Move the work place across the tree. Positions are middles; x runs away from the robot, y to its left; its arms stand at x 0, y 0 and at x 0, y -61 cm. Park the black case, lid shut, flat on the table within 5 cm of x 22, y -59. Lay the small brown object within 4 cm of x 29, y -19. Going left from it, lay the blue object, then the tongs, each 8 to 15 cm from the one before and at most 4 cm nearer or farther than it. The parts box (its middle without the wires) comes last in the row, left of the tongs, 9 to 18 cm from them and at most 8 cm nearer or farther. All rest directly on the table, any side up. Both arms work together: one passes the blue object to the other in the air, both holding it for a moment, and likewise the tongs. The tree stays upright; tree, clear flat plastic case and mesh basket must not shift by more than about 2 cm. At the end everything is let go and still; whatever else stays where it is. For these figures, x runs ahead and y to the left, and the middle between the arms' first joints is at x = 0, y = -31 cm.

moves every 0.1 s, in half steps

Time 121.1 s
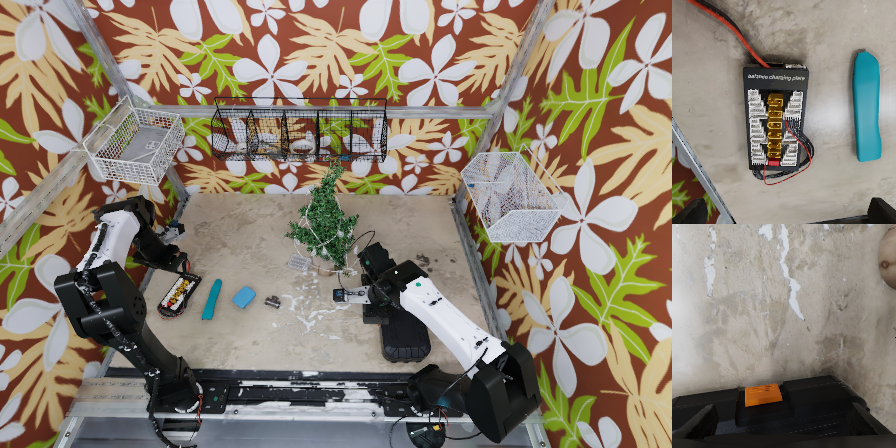C550 R519694338481595522501477597082 L374690365500600500596500472085

R516530460476498491500 L497506503
R516530460476498491500 L497504503
R516530460476498491500 L496504501
R514528460478498492500 L496504501
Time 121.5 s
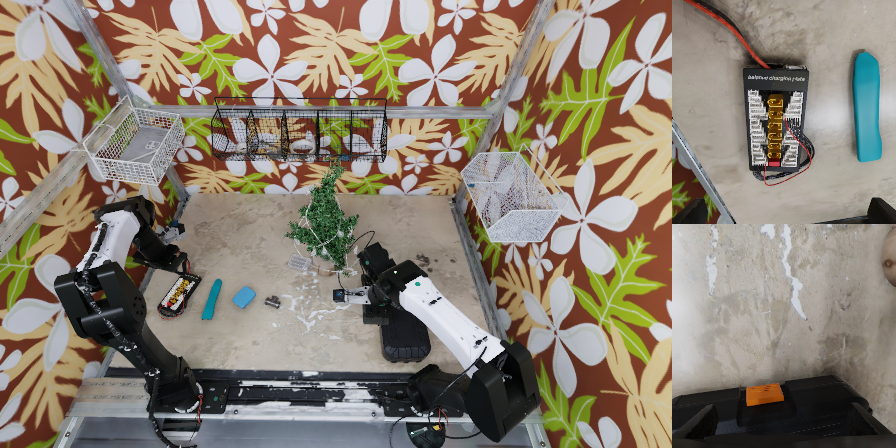C550 R519694338481596522501478598082 L374690365500600500596500471085

R514528462478498492500 L496504501
R514528462478498492500 L498504502
R514528462478498492500 L498504502
R514528462478498492500 L498504502
R514528462478498492500 L498504500
R515526464480498492500 L498504500
R512520471484498493500 L498504500
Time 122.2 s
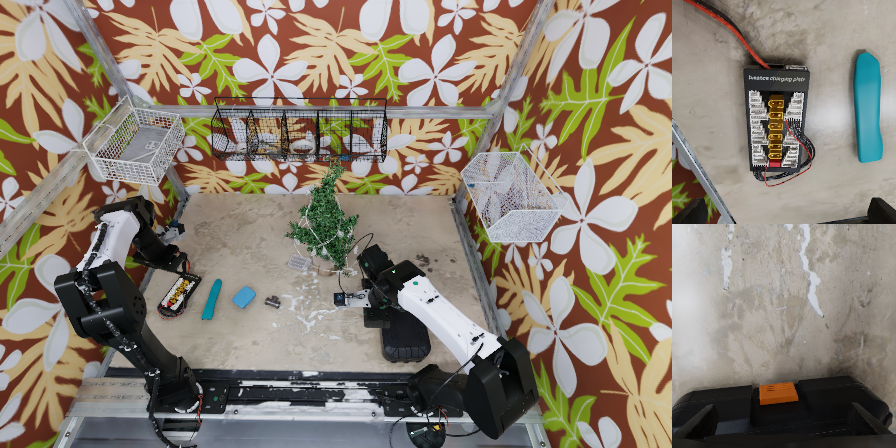C550 R520696335483597515500484599082 L374690365500600500596500471085

R508510482491498496500
R506506489493498497500
R504504491
R504504491
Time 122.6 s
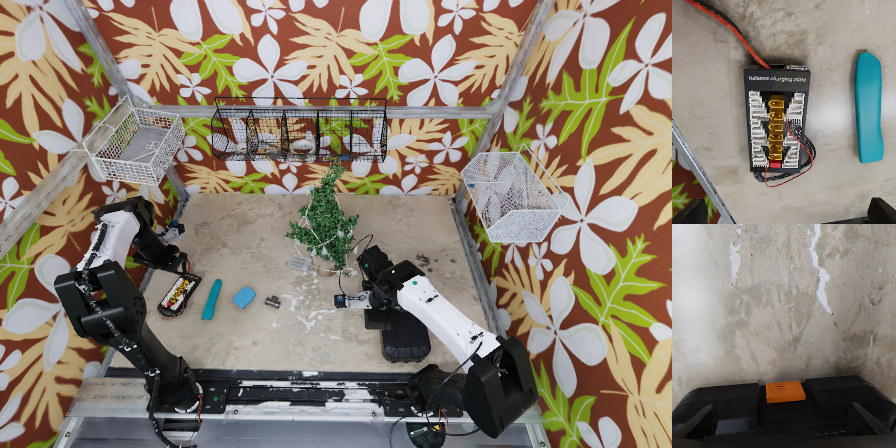C550 R521697334484598513499486599082 L374691365500600500596500471085

R503504493
R503502493
R503502495
R503502495
R503502495
R503502495
R503502495
R501502496
R501500496
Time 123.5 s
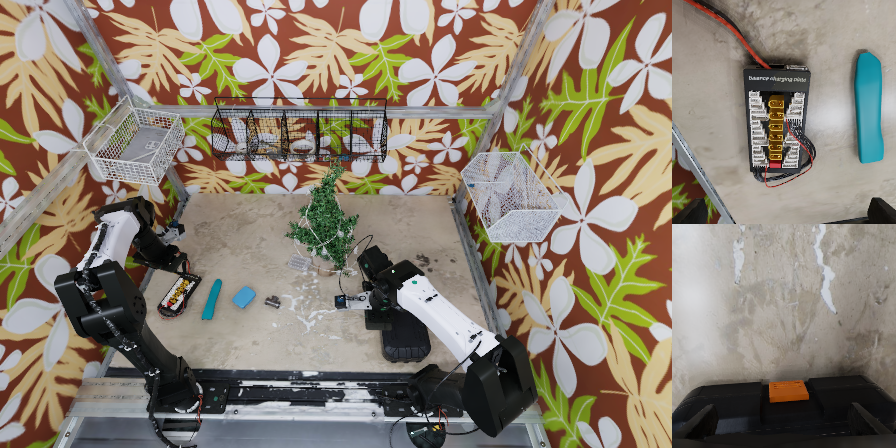C550 R521697333484598512499488599082 L374691365500600500596500471085

hold
hold
hold
hold
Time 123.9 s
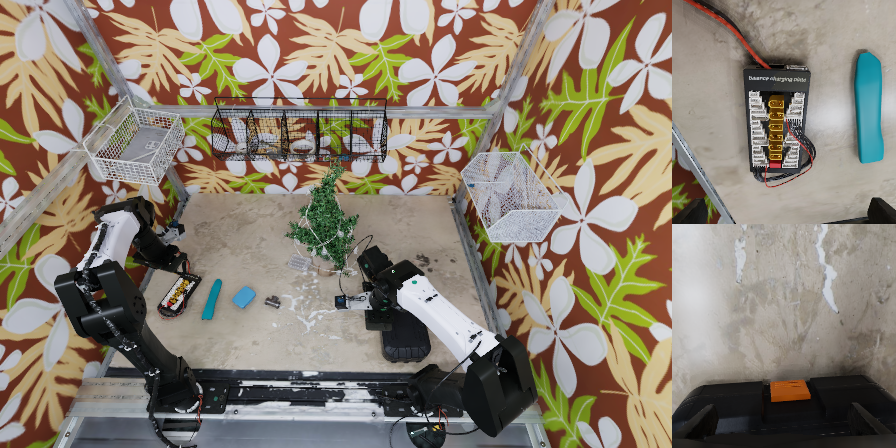C550 R521697333484598512499488599082 L374691365500600500596500471085

hold
hold
hold
hold
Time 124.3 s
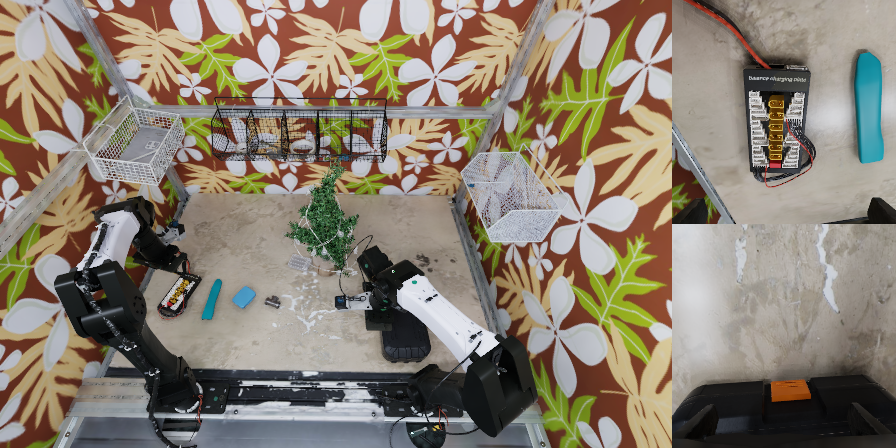C550 R521697333485598511499488599082 L374691365500600500596500471085

hold
hold
hold
hold
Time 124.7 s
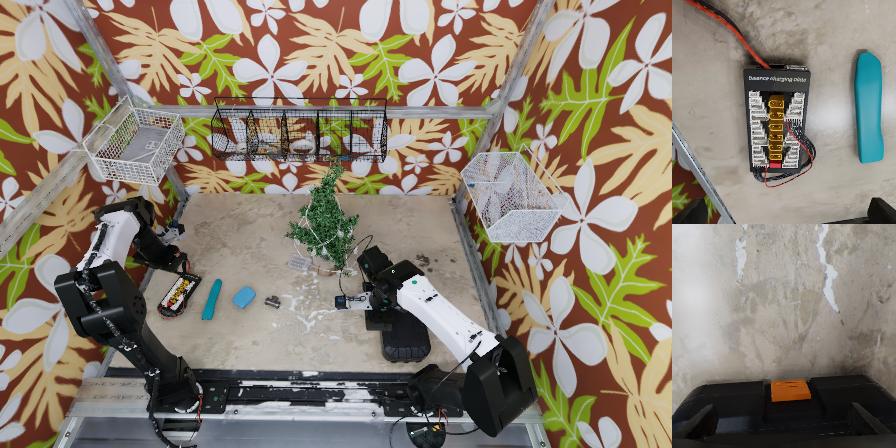C550 R521697333485598511499488599082 L374691365500600500596500471085

done
